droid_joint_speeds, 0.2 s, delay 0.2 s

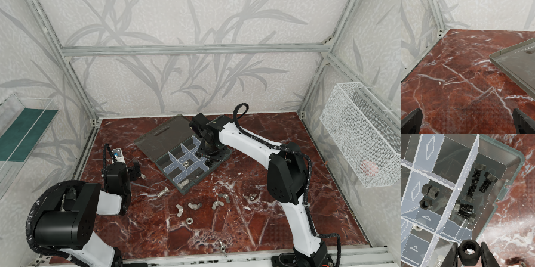R joints 39 126 113 -66 12 64, 388 -31 101, 27 -2 -96, -41 -91 -10, 22. L joints -3 92 21 50 -18 -2, 384 342 81, 90 27 -35, 27 -96 -7, 93. Camera -120 36 816, 67 -3 -74, -5 -100 0

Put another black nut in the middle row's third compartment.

[0.01, 0.49, 0.77, -0.15, 0.14, 0.66, 1.00, 0.00, 0.00, 0.00, 0.00, 0.00, 0.00, 0.00]
